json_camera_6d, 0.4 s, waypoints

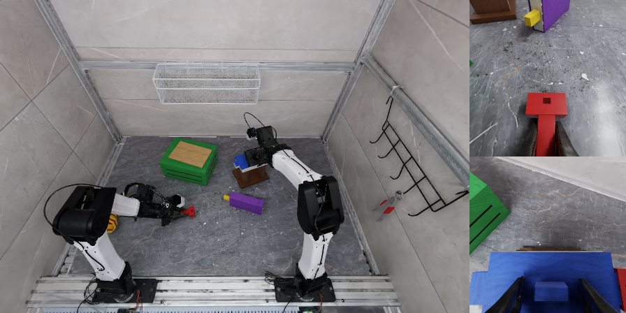R 78 0 962, -26 4 96, 92 -30 26, 54. L -212 240 928, 84 20 50, 18 77 -61, 16. Camera 877, 1 -65 -76
{"right": {"position": [0.078, 0.000, 0.962], "rotation": [-0.298, -0.954, -0.039, 0.917, -0.298, 0.265], "gripper": 0.054}, "left": {"position": [-0.212, 0.240, 0.928], "rotation": [0.508, -0.608, -0.610, 0.181, 0.768, -0.615], "gripper": 0.016}}

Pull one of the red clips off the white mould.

{"right": {"position": [0.080, -0.003, 0.961], "rotation": [-0.289, -0.956, -0.060, 0.919, -0.294, 0.261], "gripper": 0.054}, "left": {"position": [-0.212, 0.242, 0.927], "rotation": [0.504, -0.625, -0.596, 0.184, 0.752, -0.633], "gripper": 0.000}}
